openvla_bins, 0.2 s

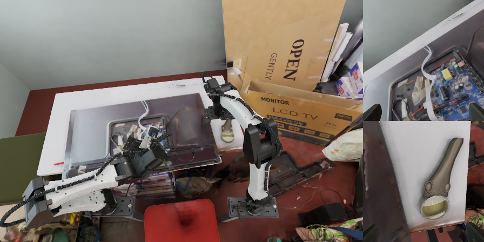R 187 -9 998, 18 39 90, 98 -14 -14, 93. L -155 69 855, -11 -59 80, 88 33 35, 93. Camera 985, -2 -48 -88

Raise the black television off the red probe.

113 141 118 136 128 108 255 108 116 125 121 131 109 255
